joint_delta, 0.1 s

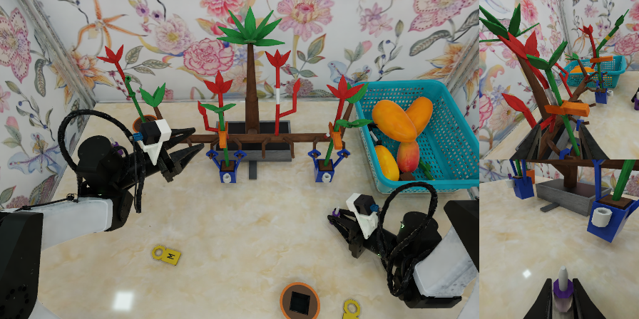R joints 2 112 14 76 -41 -15, 324 -182 36, 68 68 -28, 71 -70 0, 16. L joints -4 99 43 60 55 10, 405 137 226, 51 -86 5, -83 -50 -25, 39. Camera -2 -1 710, 59 7 -80, 4 -100 -5

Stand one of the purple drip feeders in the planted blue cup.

R500330515204460523484 L468480490554569633501
